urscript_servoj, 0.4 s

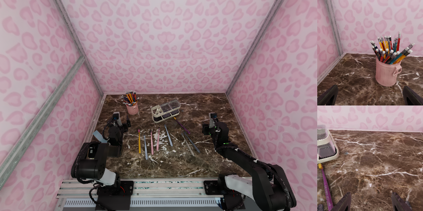R joints 7 68 23 20 5 0, 356 -269 130, 90 4 -43, 6 -100 3, 57. L joints -2 88 17 67 -9 1, 390 314 158, 99 12 -6, 12 -99 -2, 92. Camera -112 51 889, 63 0 -77, 0 -100 -1
servoj([0.1246, 1.1850, 0.4035, 0.3529, 0.0826, 0.0002]) # right
rq_move(97) # right
servoj([-0.0347, 1.5312, 0.3051, 1.1703, -0.1535, 0.0107]) # left
rq_move(0) # left

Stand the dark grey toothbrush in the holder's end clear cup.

servoj([0.2893, 1.3240, 0.7852, -0.5057, 0.1227, -0.0120]) # right
rq_move(153) # right
